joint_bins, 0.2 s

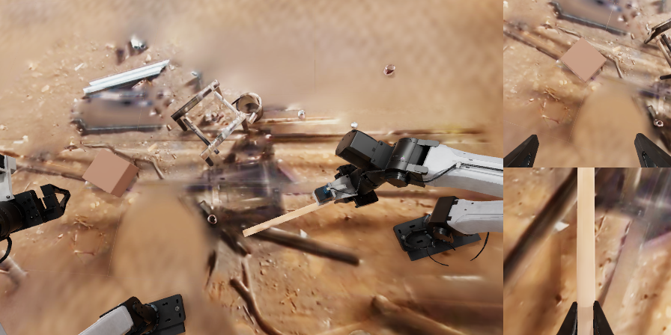R joints 44 70 43 -43 -21 -45, 139 -176 94, -3 48 -88, 100 5 0, 15. L joints 12 76 97 -82 7 12, 281 439 310, 49 -2 -87, -2 -100 0, 94. Camera 3 -18 855, 35 3 -94, -28 -95 -14

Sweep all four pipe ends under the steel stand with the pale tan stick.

139 97 115 120 152 183 1 128 128 128 128 128 128 255
